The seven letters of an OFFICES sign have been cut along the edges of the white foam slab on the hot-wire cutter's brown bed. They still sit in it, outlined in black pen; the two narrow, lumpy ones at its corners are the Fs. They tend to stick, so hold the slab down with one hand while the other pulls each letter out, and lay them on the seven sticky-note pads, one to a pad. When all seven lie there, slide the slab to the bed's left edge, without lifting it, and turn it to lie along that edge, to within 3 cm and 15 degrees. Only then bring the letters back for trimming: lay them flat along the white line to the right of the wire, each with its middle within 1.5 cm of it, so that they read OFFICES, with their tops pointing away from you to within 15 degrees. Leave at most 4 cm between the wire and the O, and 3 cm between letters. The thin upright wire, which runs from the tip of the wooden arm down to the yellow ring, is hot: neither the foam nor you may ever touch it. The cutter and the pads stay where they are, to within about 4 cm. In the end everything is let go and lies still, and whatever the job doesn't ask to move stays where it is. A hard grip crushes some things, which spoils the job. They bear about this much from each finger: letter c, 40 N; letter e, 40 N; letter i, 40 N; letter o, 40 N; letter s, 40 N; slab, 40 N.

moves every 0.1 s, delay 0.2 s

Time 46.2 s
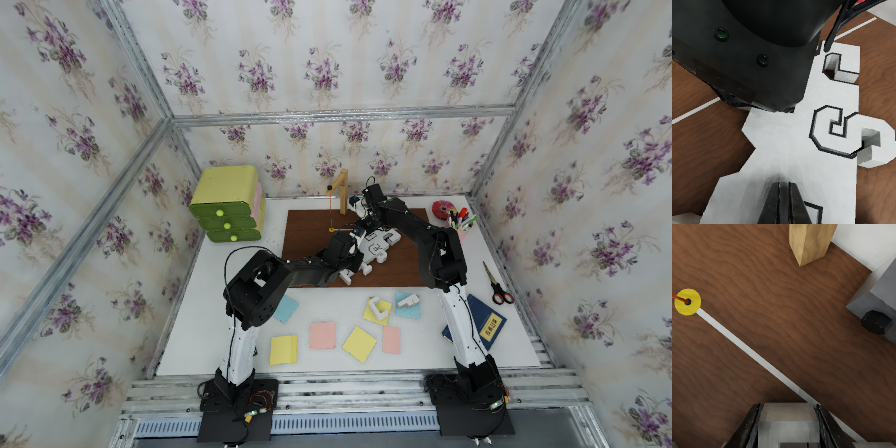C550 R523708411470588536579502561036 L520706384546556568582502443006

R498468502503499502500
R497477501503499503500
R498483500502499502500
R498484499502499502500
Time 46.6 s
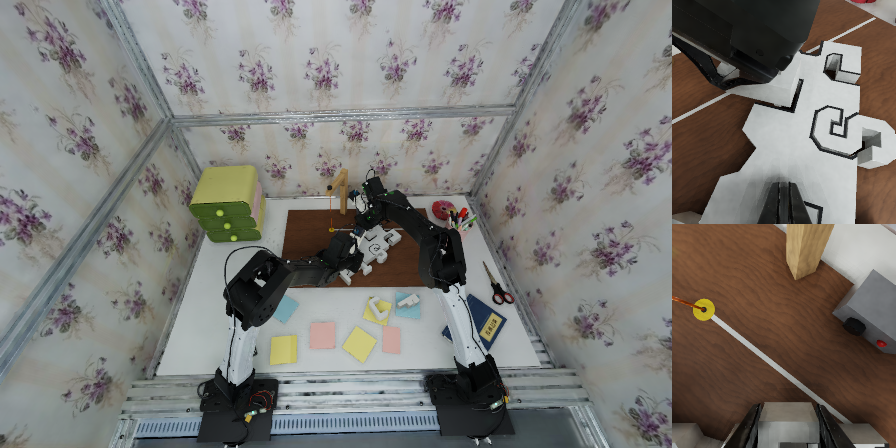C550 R523702412471588536580501560036 L520706384547556568582502443006

R498484500502499502500
R498483501502499502500
R499484501503499502500
R499485502503499502500
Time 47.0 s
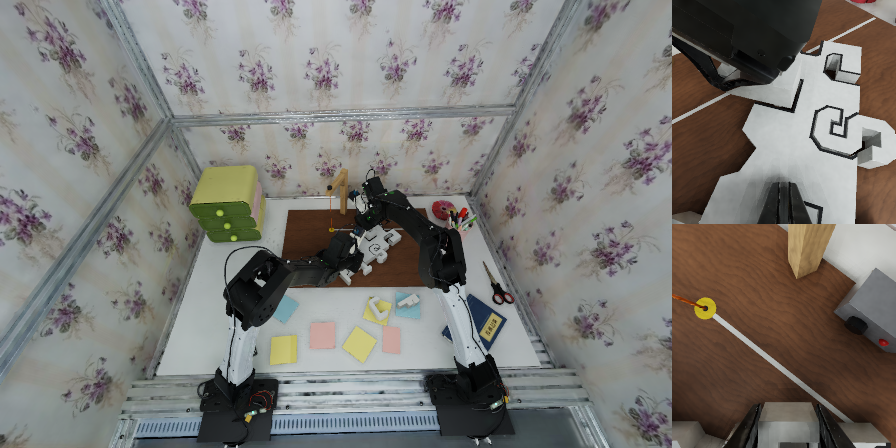C550 R523702411470589536580502561036 L520706384547556568582502443006

R500489501
R500495501
hold
R501504501
